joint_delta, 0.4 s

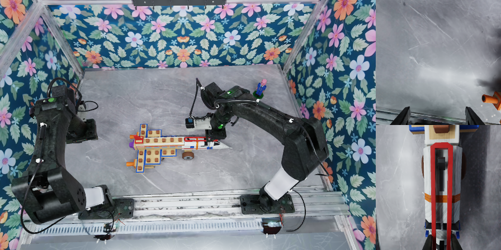R joints 35 93 76 -65 -15 -52, 234 -88 140, -7 26 -96, 100 -1 -7, 18. L joints 15 73 66 -74 2 6, 224 365 173, 14 3 -99, 17 -99 -1, 54. Camera -148 10 877, 51 -2 -86, -3 -100 1

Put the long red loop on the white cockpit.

R500486500498498500482 L500500500500500500499
